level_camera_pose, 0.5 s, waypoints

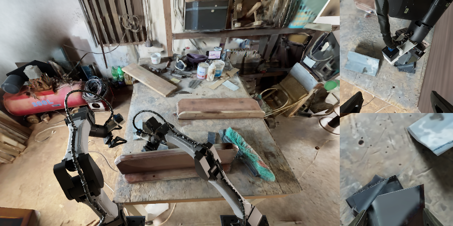R -136 824 475, -45 88 13, 33 2 94, 72. L -258 657 444, 64 70 31, 45 -1 -90, 92. Camera 872, -2 75 67, 100 2 0
R466706369455588513533502594072 L436664361564570531545499410092

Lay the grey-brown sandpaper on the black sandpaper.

R464711369453587515533501594056 L436664361564570530544499410093
